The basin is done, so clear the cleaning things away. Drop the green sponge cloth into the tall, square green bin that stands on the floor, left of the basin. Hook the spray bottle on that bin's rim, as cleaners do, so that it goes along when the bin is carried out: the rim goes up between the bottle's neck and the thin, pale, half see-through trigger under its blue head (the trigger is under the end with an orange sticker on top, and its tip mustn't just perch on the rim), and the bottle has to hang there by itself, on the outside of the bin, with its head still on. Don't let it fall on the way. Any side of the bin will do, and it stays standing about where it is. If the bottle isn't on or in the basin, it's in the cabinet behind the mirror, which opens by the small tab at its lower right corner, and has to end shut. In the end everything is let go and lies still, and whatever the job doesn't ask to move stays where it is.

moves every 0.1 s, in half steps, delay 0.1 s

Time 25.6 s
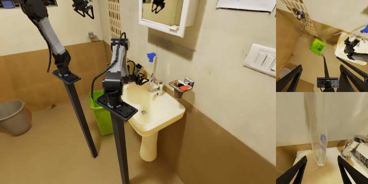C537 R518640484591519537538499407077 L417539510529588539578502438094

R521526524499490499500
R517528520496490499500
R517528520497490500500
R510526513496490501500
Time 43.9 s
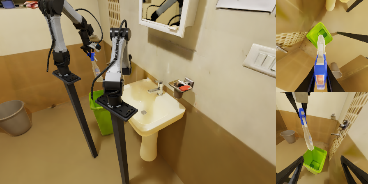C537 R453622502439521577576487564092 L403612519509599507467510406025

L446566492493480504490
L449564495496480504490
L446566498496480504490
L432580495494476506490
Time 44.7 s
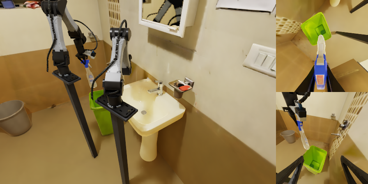C537 R453622502439521577576487564092 L387628520506600506487507401025

L449566483493482504490
L449564483493482504490
L448564485494482506490
L435578484492476506490
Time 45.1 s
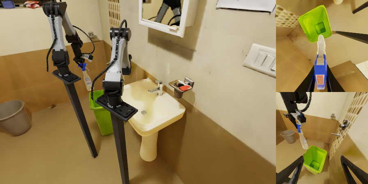C537 R453622502439521577576487564092 L379636521505600506498506400025

L448564479490482504490
L448560485493482504490
L446560495496480504490
L433572496497476506490
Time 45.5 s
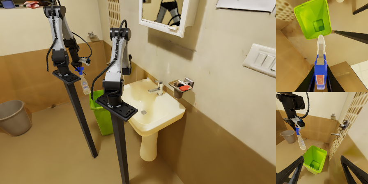C537 R453622502439521577576487564092 L371645519503600503508502400025

L449558489496482504490
L452560486493482504490
L452566489493482504490
L443578489493478504490
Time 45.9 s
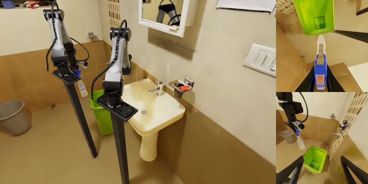C537 R453622503439521577576487564092 L363653521502600503517502402025

L449590481493478504490
L459594476492480503490
L469592480493484504490
L479594482493488504490
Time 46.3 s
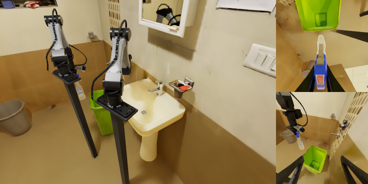C537 R453622503439521577576487564092 L355665521501600502527501404025

L487596482494492503490
L494600480494492503490
L500604475494494503490
L504604473493494501490
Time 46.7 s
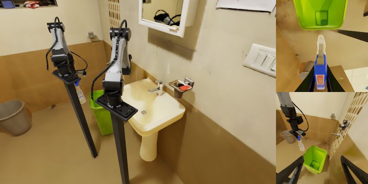C537 R453622503439521577576487564092 L353679523500600502529501404025

L505604474494496503490
L505576474494496503490
L507576473494496503490
L510582473493496501490
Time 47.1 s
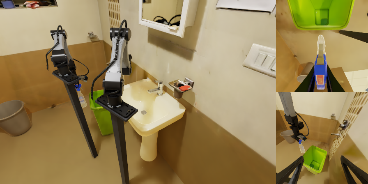C537 R453622503439521577576487564092 L353692523500600502531502405025

L514594474493498501490
L525596469492498500490
L534588463490498499490
L532576464492498500490
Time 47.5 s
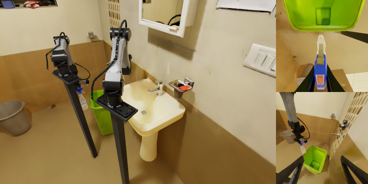C537 R453622503439521577576487564092 L354704524500600503531503405025

L525556466492498500490
L521548467492496500490
L520544466492496500490
L521544464492496500490
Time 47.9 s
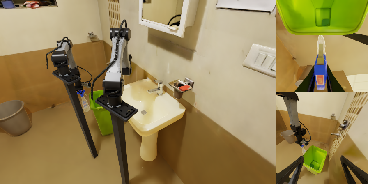C537 R453622503439521577576487564092 L357711526500600503531503405025

L524544456489498500490
L521542453489498500490
L519540455489498500490
L517536455489498500490
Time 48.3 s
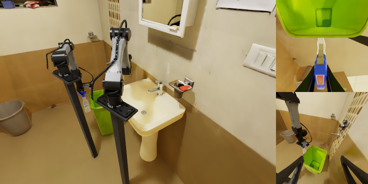C537 R453622503439521577576487564092 L358714527500600504531504405025

L517536455489498500490
L515534453489498500490
L515530450487498499490
L514526449487498499490
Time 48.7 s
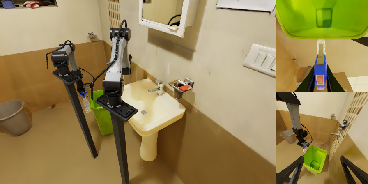C537 R453622503439521577576487564092 L359717528499600505531505405025

L512522448486498500490
L512522448486498500490
L512522448486498500490
L512522448486498500490
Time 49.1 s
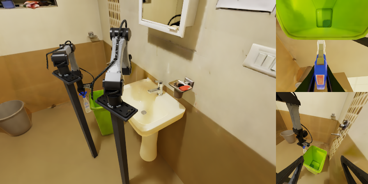C537 R453622503439521577576487564092 L359717528499600505531505405025

L511520452489498500490
L508512463492498500490
L504504479
L500500494
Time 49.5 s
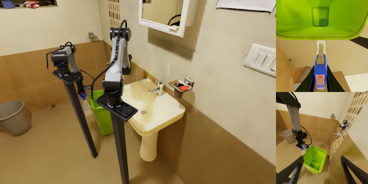C537 R453622503439521577576487564092 L361720521500600499532500405025

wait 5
L499498504
L499498504
L499498504
L499498504
L499498504
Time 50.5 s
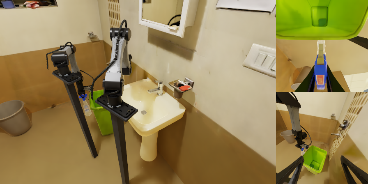C537 R453622503439521577576487564092 L361720521499600499532499405025

L499498504
L499498504
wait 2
L510504507
L521510510
L530516510500500497490
L535522507
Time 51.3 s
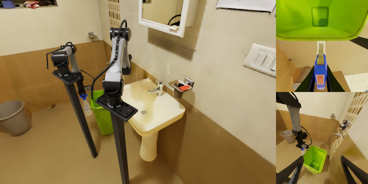C537 R453622503439521577576487564092 L362720522499600500532500405025

L528532494
L521538484494498497490
L514542480494498497490
L511540480494498497490
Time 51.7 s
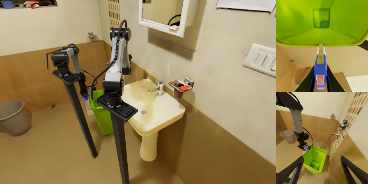C537 R453622503439521577576487564092 L365723525499600502531502405025

L510528484494498497490
L511524486494498497490
L510522487496498496490
L508526489
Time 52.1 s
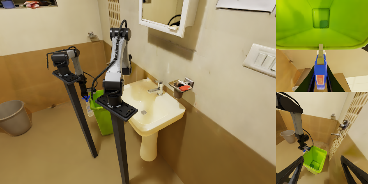C537 R453622503439521577576487564092 L366727524499600501531502405025

L510528484494498497490
L511528483494498497490
L513526482494500497490
L510520482494500497490
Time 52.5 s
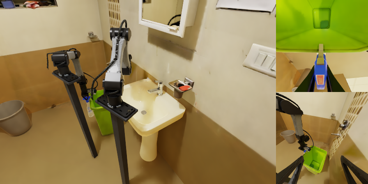C537 R453622503439521577576487564092 L366730525499600502532502405025

L508516480494498497490
L507512482494498497490
L505510480494498497490
L505510480494498497490
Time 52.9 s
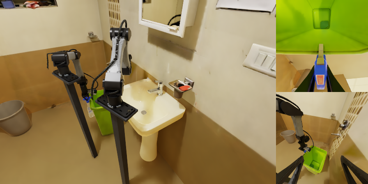C537 R453622503439521577576487564092 L367731525499600502531502405025

L505510480494498497490
L506508483494500497490
L506508483493500499490
L504506484
L504506484
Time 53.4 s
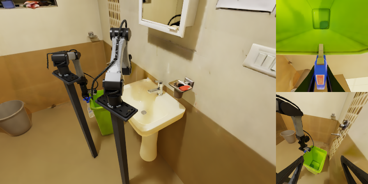C537 R453622503439521577576487564092 L367732525500600501532501405025

L504506484
L504506484
L504506484
L504506484
L503504486
L503504486
L503504486
L503504486
L503504486
L503504486
L503504486
L503504486
L503504486
L503504486
L503504486497500500540
L503504486497500500540
L503502489497500500540
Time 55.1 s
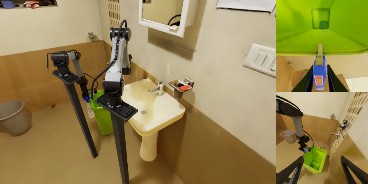C537 R453622503439521577576487564092 L368733522500600499532499405047

L495488523504500501519
L490482541510500501513
L490484544511500503500
L492484545511500503500
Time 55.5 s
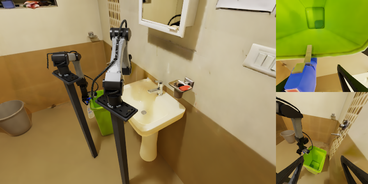C537 R453622503439521577576487564092 L369735517501600494532494405080

L490484547511500503500
L490484544511500503500
L492476537510500501500
L495468523507500501500
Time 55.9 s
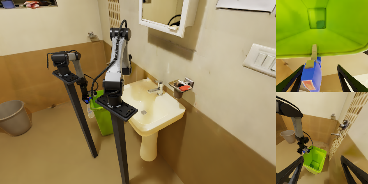C537 R453622503439521577576487564092 L368733521501600497532497405080

L497446509
L499430501
L497410506
L496396516
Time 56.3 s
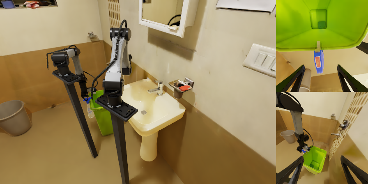C537 R453622503439521577576487564092 L368723521500600498532498405080

L496390518
L494390517
L497432509
L499472499
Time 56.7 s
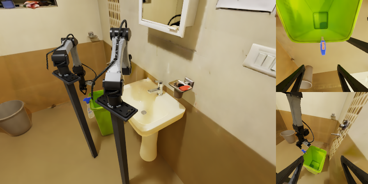C537 R453622503439521577576487564092 L367704526500600501532501405080

L501504484
L505512472491500497500
L505512472491500497500
L504512473491500497500
L504512473493500499500
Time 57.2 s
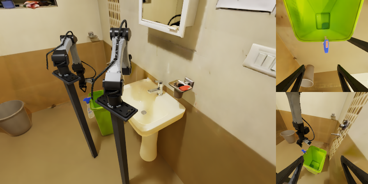C537 R453622503439521577576487564092 L367701528500600502532502405080

L504512476493500499500
L504512479
L503510483
L501506490
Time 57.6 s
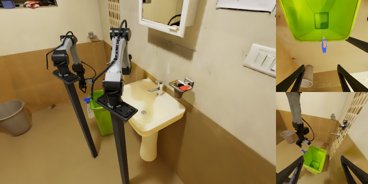C537 R453622503439521577576487564092 L367702525500600500532500405080

hold
hold
hold
hold
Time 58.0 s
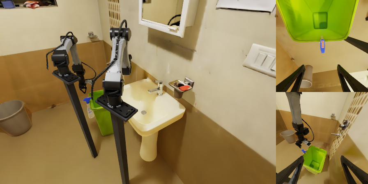C537 R453622503439521577576487564092 L367703524500600499532499405080

hold
hold
hold
hold
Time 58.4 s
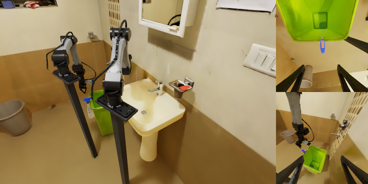C537 R453622503439521577576487564092 L367703524500600499532499405080

hold
hold
hold
hold
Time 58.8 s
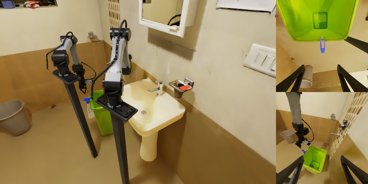C537 R453622503439521577576487564092 L367703524500600499532499405080

hold
hold
hold
hold
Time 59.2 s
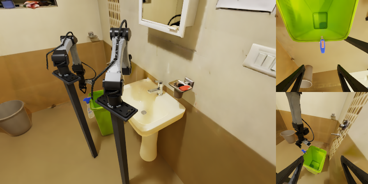C537 R453622503439521577576487564092 L367703524500600499532499405080

done
